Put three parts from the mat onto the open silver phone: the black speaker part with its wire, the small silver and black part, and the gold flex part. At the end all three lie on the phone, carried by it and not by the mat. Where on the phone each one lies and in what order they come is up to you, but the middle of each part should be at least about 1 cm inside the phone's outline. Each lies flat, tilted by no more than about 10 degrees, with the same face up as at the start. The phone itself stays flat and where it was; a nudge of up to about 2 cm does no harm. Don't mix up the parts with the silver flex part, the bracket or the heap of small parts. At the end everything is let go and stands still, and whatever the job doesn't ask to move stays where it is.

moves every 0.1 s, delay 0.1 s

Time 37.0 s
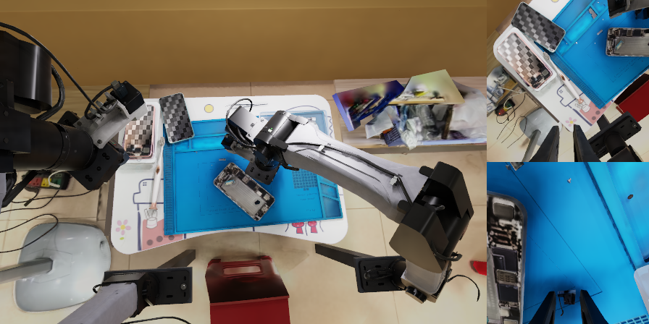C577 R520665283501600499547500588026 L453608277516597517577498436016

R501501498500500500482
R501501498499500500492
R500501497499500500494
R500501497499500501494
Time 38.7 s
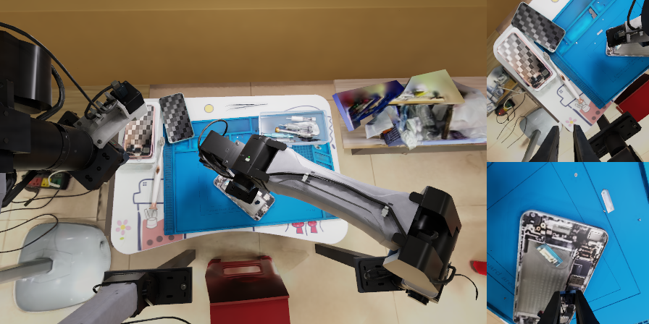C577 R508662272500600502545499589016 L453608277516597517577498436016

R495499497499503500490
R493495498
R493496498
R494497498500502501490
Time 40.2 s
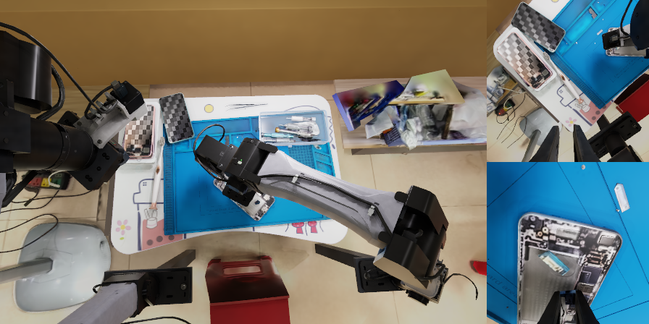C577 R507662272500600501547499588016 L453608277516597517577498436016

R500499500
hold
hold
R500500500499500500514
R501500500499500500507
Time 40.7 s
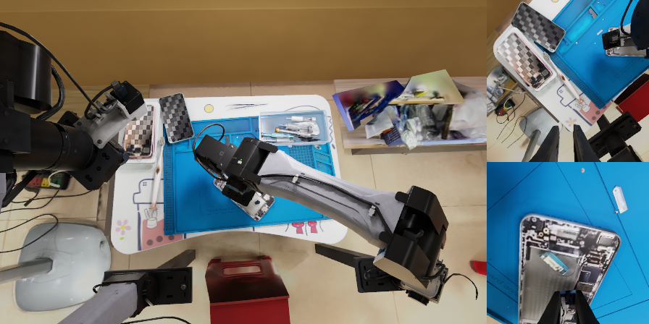C577 R507662272500600501547499588018 L453608277516597517577498436016

hold
hold
hold
hold
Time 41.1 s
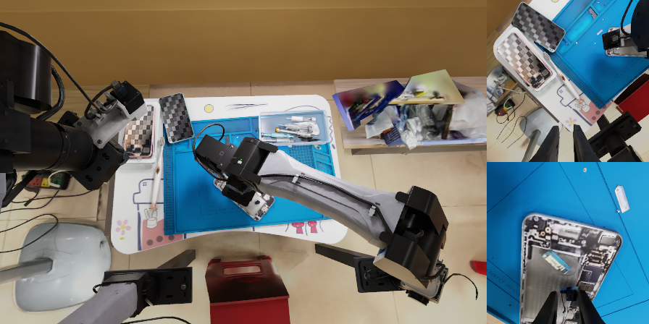C577 R507662271500600500547500588022 L453608277516597517577498436016

hold
R499493501501500501500
R497486501502500503500
R496476502503500506500
R494467504505500508500
R501460505505503508500
R507454505505505508500
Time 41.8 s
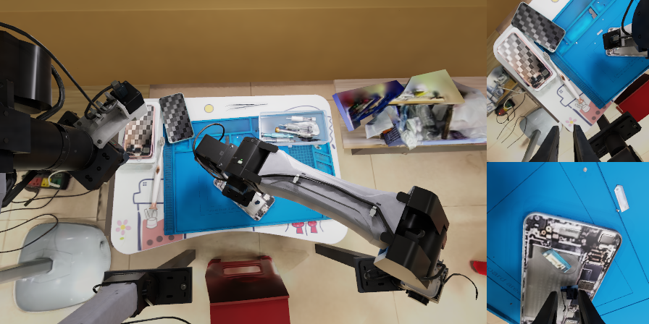C577 R506660271499600501547500588022 L453608277516597517577498436016

R526442507506513509500
R545436508505521508500
R560436510506528507500
R563437512507531507500
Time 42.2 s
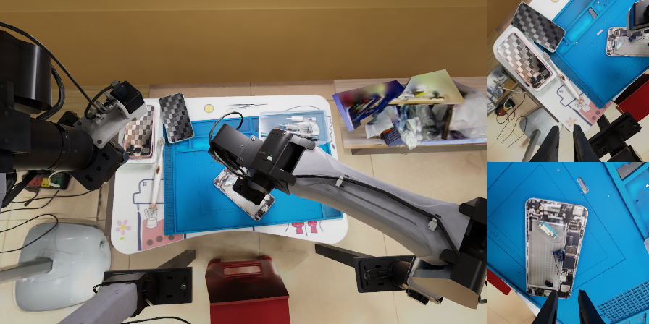C577 R516644274492599506560500580022 L453608277516597517577498436016

R565449510507531506500
R566459510507532504500
R566470510507531503500
R564477511508531502500
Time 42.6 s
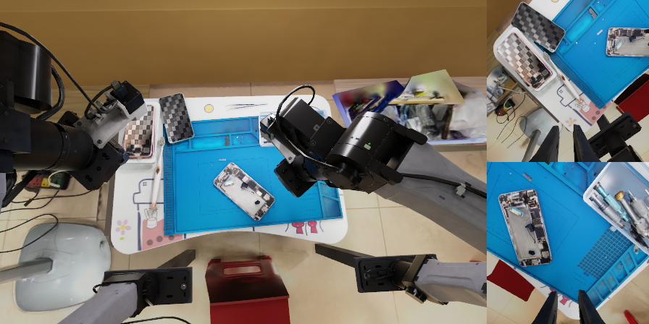C577 R535629276488599512581503558022 L453608277516597517577498436016

R551484508508524501500
R538489507508518501500
R522493505507511500500
R513496505506507500500
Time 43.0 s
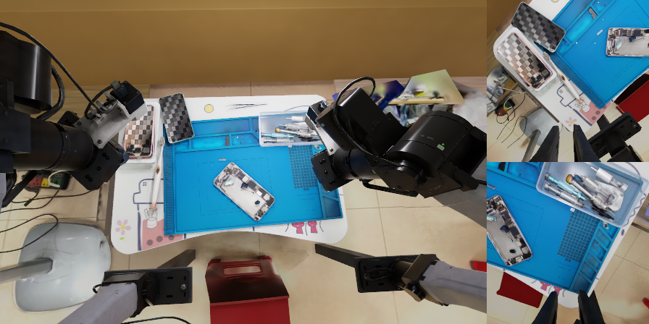C577 R547627277490598517591502541022 L453608277516597517577498436016

R508495506506505500500
R508495505506504500500
R508495505506503500500
R508495505506503500500
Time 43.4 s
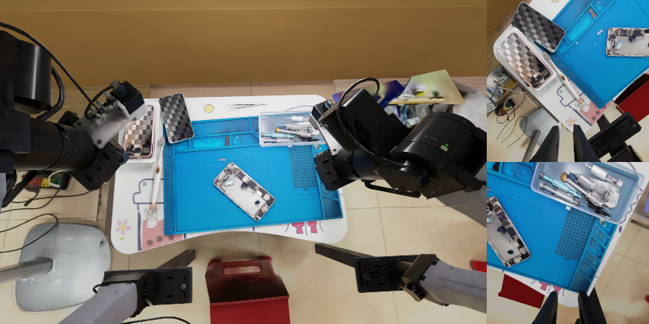C577 R548627277491598517592502540022 L453608277516597517577498436016

R506494505506503500500
R503494505504502501500
R500497504503501501500
R499500503
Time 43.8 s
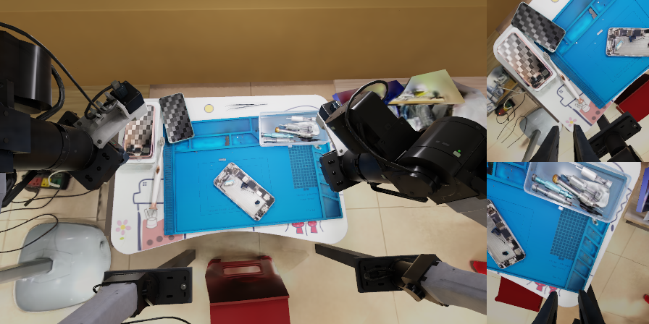C577 R550625278492598521593500538022 L453608277516597517577498436016

R498500502
R497499502
R497499501
R498499501
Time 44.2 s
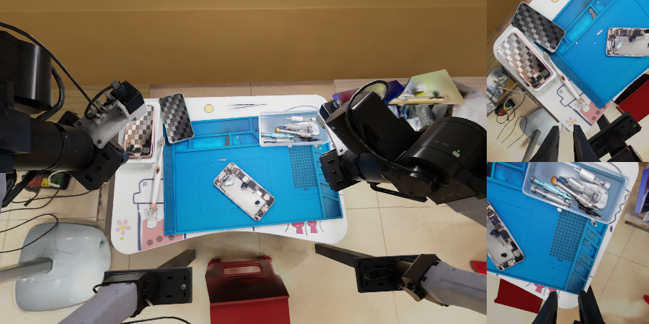C577 R550626278492597522593500537022 L453608277516597517577498436016

hold
hold
hold
hold
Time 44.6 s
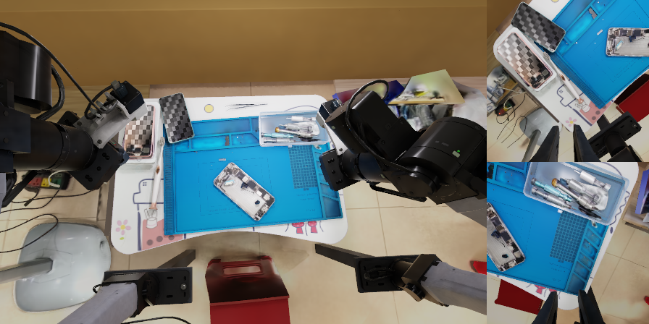C577 R550626278491597522593500537022 L453608277516597517577498436016

hold
hold
hold
hold
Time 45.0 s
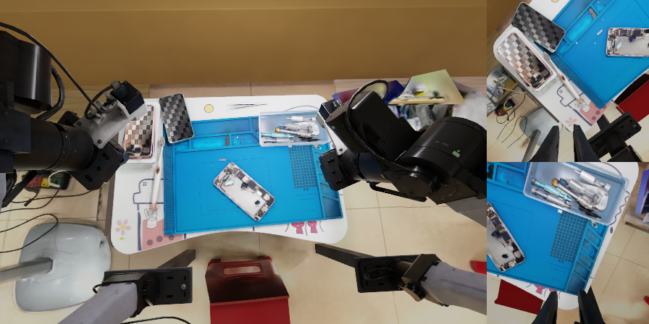C577 R550626278491597522593500537022 L453608277516597517577498436016

hold
hold
hold
hold
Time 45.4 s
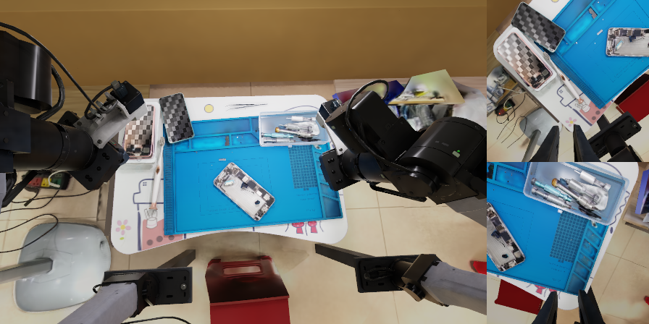C577 R550626278491597522593500537022 L453608277516597517577498436016

hold
hold
hold
hold
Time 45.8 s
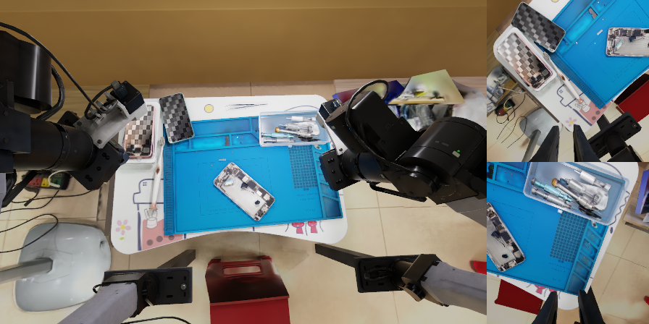C577 R550626278491597522593500537022 L453608277516597517577498436016

done
